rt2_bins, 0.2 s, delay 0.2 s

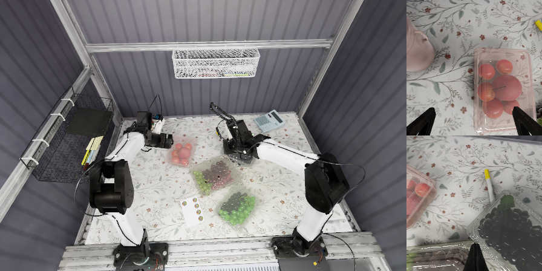R 414 -68 143, 60 24 -76, 26 -96 -9, 0. L 454 244 138, 51 -26 -82, -27 -95 14, 93. Camera -127 64 870, 64 -2 -77, -4 -100 -1

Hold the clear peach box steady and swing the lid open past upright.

0 129 141 125 128 133 132 255 130 121 127 123 137 120 0
